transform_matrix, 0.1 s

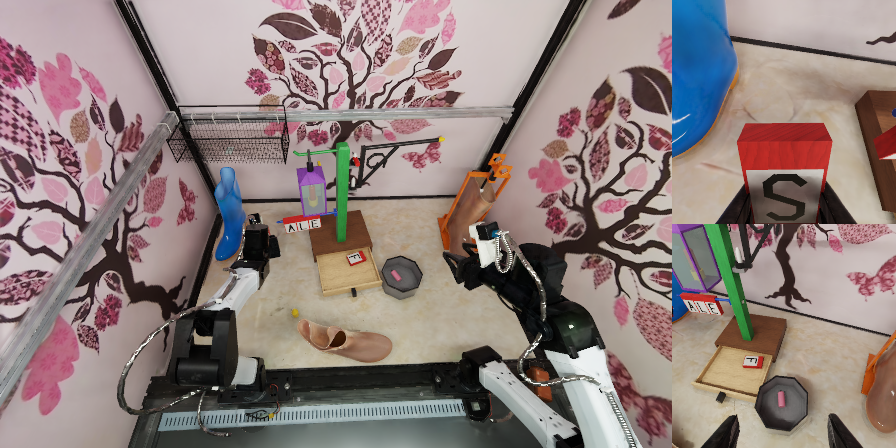R 217 -227 361, 85 35 -39, 38 -93 0, 54. L 412 303 162, 81 12 -57, 17 -98 5, 41. Camera -137 84 911, 64 -3 -77, -4 -100 0
right matrix: 0.361 0.380 0.852 0.217 0.144 -0.925 0.351 -0.227 0.921 -0.004 -0.389 0.361; gripper: 0.054
left matrix: 0.560 0.174 0.810 0.412 0.137 -0.984 0.117 0.303 0.817 0.045 -0.575 0.162; gripper: 0.041

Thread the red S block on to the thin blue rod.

right matrix: 0.361 0.379 0.852 0.217 0.144 -0.925 0.351 -0.227 0.921 -0.004 -0.389 0.361
left matrix: 0.493 0.172 0.853 0.424 0.131 -0.984 0.122 0.289 0.860 0.052 -0.507 0.175; gripper: 0.000
